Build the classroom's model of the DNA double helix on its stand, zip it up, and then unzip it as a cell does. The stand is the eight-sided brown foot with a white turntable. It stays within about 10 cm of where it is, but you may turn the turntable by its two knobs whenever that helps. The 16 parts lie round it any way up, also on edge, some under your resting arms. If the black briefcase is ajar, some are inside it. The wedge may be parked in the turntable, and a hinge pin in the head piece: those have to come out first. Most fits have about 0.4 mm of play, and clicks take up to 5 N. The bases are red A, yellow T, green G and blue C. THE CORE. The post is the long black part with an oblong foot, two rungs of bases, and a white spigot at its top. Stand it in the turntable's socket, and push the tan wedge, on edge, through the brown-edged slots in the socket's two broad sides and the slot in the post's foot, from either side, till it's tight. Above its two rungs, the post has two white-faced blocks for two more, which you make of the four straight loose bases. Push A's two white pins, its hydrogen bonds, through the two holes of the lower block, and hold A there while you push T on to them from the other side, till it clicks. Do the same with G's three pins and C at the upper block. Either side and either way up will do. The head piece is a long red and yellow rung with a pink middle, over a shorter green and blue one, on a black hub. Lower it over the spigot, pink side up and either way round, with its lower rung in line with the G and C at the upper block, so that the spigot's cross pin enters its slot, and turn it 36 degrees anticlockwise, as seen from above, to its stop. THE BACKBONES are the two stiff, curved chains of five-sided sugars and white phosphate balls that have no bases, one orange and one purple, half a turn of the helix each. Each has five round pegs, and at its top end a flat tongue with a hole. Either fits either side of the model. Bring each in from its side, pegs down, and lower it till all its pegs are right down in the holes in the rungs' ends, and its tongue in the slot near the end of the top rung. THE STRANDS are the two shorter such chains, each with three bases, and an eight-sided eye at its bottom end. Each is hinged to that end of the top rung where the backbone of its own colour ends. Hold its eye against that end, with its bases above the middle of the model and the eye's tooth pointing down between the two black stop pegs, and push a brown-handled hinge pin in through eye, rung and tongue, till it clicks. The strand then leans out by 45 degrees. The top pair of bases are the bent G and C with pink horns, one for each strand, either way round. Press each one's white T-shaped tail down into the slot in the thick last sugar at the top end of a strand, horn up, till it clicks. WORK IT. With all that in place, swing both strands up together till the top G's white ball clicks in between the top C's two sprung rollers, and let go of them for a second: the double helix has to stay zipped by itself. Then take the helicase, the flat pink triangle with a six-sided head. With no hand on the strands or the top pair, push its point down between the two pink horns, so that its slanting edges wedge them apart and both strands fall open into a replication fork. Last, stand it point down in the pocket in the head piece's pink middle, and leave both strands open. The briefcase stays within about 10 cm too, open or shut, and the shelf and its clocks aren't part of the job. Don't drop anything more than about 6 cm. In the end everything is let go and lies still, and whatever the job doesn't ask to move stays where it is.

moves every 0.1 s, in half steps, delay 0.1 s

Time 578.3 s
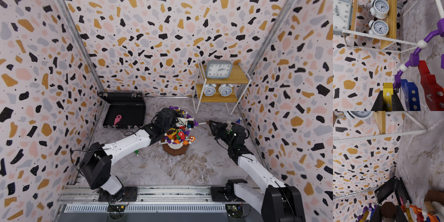C551 R570670371458526587504596473016 L526652374558530576505592460011

R493488503 L500494500
R493488503 L500494500
R495488503 L500494500
R497488504 L500494500
R497488504 L500494500
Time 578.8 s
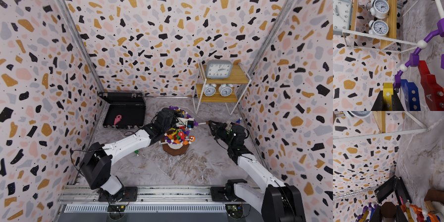C551 R569670371457526587503596473016 L526652374558530576505592460011

R500490502 L500494500
R500492502
R500494502
R500496500
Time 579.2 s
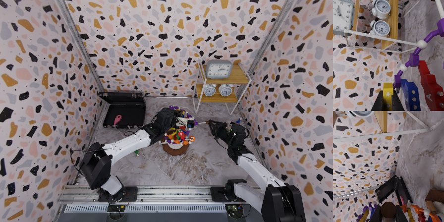C551 R569669371457525587503596474016 L526652374558529576506592461011

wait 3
R500500498500504498500 L498500498
R500502498498508498500 L497498495500502498490
R493502495498508498500 L495498493
R493502493498508498500 L493498493
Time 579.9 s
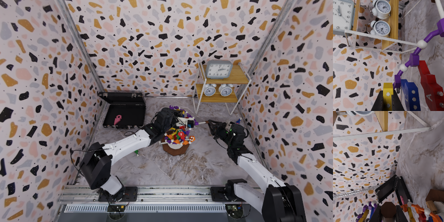C551 R567669371457525587504596474016 L526652374558528576506592461011

R493500491498508498500 L493498491
R495502491498508498500 L493498491
R493502491498508500500 L491502491
R493502491498508500500 L491502491
